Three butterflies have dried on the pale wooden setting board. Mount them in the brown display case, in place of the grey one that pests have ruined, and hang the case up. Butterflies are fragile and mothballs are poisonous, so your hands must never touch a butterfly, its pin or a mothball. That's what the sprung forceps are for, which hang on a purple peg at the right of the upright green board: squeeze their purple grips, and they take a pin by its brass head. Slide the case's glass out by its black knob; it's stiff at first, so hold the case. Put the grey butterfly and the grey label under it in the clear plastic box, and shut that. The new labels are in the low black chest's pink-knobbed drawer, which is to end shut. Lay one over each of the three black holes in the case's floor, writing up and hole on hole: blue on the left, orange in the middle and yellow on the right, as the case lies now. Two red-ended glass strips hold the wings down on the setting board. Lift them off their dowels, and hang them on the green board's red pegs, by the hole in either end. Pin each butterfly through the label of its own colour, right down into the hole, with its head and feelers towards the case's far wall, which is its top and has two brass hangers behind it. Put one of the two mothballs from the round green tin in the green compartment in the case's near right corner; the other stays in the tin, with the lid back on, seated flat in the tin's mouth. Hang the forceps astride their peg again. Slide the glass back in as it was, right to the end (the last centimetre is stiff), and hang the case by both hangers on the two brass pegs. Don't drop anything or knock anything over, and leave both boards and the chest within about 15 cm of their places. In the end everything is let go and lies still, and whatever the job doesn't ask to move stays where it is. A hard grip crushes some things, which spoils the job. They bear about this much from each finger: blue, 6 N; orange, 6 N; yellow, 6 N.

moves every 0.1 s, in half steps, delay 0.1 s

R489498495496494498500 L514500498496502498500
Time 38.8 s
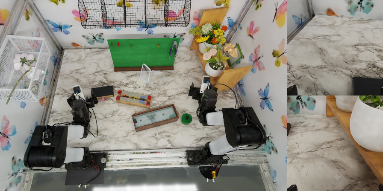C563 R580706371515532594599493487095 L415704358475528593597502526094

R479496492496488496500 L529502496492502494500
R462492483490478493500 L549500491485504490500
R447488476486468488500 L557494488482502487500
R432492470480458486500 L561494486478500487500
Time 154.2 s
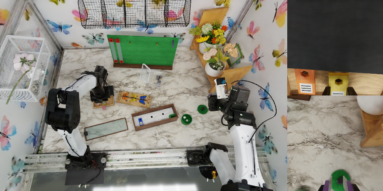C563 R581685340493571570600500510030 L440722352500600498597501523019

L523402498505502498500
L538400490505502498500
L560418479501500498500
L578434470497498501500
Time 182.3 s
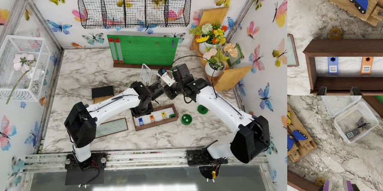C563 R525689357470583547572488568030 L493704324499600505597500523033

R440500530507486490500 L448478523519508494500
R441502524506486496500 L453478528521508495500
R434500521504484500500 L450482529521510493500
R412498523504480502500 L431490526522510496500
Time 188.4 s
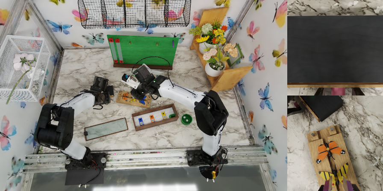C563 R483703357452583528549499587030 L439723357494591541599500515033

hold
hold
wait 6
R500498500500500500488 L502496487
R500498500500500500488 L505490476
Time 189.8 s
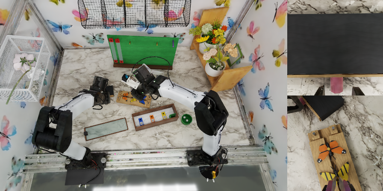C563 R483702357452583527549500587022 L439718354494591541599500515033

R499458502502500501506 L488432462500496500500
R502458501 L484434456
R502450501 L474454431496496498500
R504444500 L467472414490498497500
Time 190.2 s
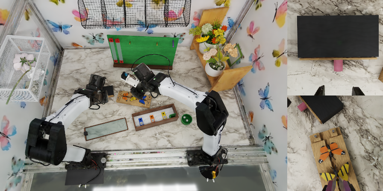C563 R483699357452584527549500587022 L438708351495590543599499515033

R504446500 L466494416486498497500
R505444498 L464512406483498498500
R508440497 L467518401483500498500
R508434497504502502500 L467518396483500498500
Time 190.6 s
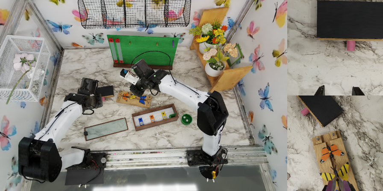C563 R483693358452584527549500587022 L432706340495592540598497518033

R515432492503508504500 L467514396483500498500
R526432484503516504500 L468518399482500500500
R532428480504520504500 L469524397482500500500
R540424473504528504500 L470530395482498500500
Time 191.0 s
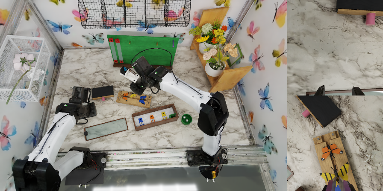C563 R484688357454584528552500585022 L426706327495593535598497521033

R547432468503534504500 L472530394482498500500
R550452467500536500500 L477530403484500501500
R562470462496544498500 L481534408484500501500
R572478460496550498500 L484538411484500501500
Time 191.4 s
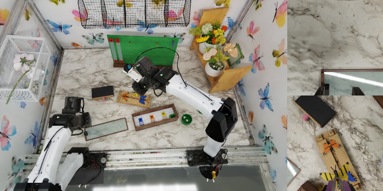C563 R490680351459584536566500575022 L421708313494595531597499525033

R581478454496556498500 L489538423484500501500
R586474454500560500500 L494534436487500500500
R585474455502562501500 L499526457489502499500
R589480457504564502500 L501520471491502500500
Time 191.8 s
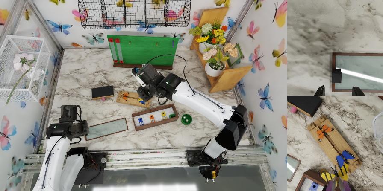C563 R500679343470585543582500557022 L419711306492596528596500526033

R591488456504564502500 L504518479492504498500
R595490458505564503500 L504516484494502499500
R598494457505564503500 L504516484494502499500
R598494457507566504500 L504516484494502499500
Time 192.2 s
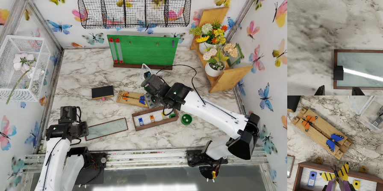C563 R511679335482585549594501534022 L419712305493596527597500526033

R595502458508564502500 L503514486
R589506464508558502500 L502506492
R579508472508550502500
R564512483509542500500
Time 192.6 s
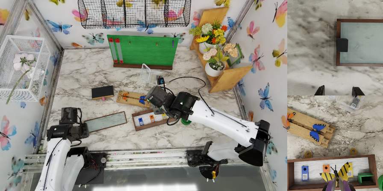C563 R521681329493585552599502511022 L420713304493597525597500525033

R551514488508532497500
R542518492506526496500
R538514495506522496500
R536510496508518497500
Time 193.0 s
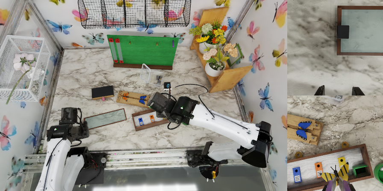C563 R524685327498585552600501501022 L420713304493596525597500525033

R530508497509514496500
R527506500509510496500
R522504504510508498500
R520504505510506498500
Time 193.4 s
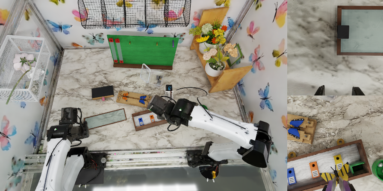C563 R525688326501585552600500498022 L420713304493596525597500525033

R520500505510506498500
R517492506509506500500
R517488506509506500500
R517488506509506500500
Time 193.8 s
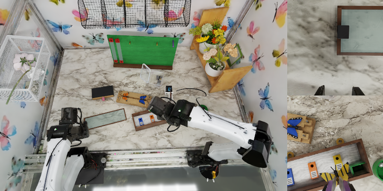C563 R525689326501585552600500498022 L420713304493596525597500525033

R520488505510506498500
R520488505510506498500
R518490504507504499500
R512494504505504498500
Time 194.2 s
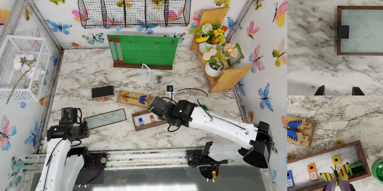C563 R527688326502584555600500496022 L420713304493596525597500525033

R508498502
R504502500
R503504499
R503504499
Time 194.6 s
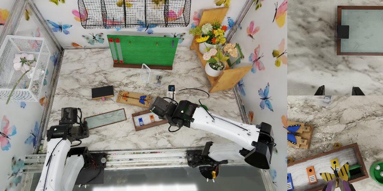C563 R527687327503583556600500495022 L420713304493596525597500525033

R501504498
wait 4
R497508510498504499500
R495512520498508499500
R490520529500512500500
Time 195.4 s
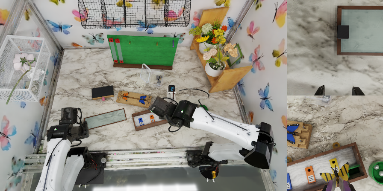C563 R528688327505583555600498494022 L420713304493596525597500525033

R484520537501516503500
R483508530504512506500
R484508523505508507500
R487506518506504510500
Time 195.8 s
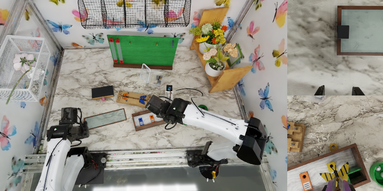C563 R527693329509584553599495489022 L420713304493596525597500525033

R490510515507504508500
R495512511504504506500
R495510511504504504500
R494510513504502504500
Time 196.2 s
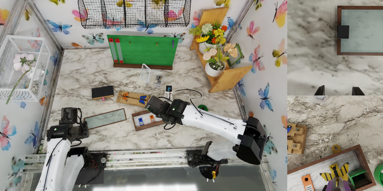C563 R526695330508584554599498489022 L420713304493596525597500525033

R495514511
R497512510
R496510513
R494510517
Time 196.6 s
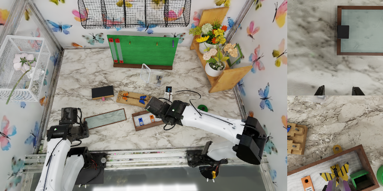C563 R526697330507583555599499489022 L420713304493596525597500525033

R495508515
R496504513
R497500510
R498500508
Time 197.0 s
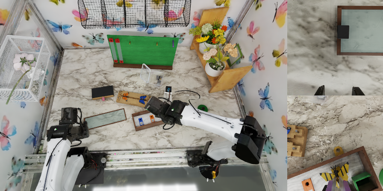C563 R526698331507583555599499488022 L420713304493596525597500525033

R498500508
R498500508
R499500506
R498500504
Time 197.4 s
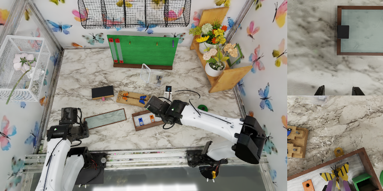C563 R526698332507583555599500488022 L420713304493596525597500525033

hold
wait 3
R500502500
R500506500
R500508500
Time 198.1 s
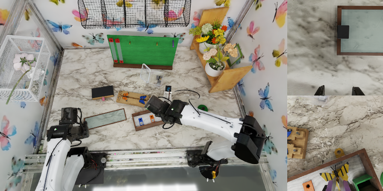C563 R525698332507583556599500488022 L420713304493596525597500525033

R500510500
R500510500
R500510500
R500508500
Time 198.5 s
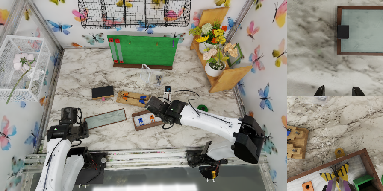C563 R525699332507583556599500488022 L420713304493596525597500525033

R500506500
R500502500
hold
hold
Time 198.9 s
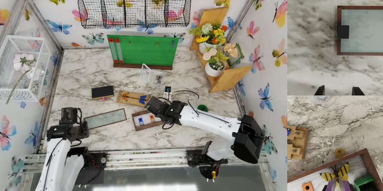C563 R525700332507583556599500488022 L420713304493596525597500525033

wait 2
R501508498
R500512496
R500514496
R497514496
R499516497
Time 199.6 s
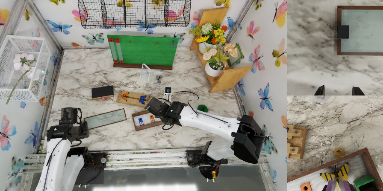C563 R526702332507583556599500488022 L420713304493596525597500525033

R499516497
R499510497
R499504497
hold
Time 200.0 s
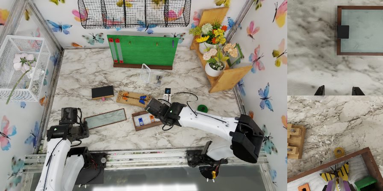C563 R526703332507583556599499488022 L420713304493596525597500525033

hold
R499502497498500499514
R501502498498500499507
R501488498
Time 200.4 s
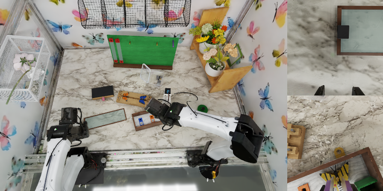C563 R526704332508583555599499488034 L420713304493596525597500525033

R501474498500500500495
R499454497
R496434500
R495412502
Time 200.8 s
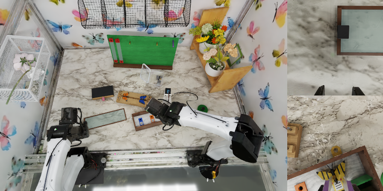C563 R526701332509583554599497488031 L420713304493596525597500525033

R496398498
R487400504505496507500
R476408508510494507500
R454434515511492505500
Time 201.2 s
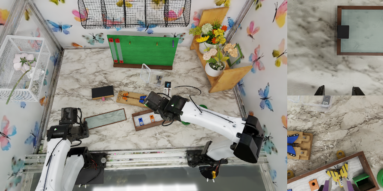C563 R523688334506582557599501488031 L420713304493596525597500525033

R436450524513490502500
R429468529512490499500
R423482533512492499500
R419482536513492500500
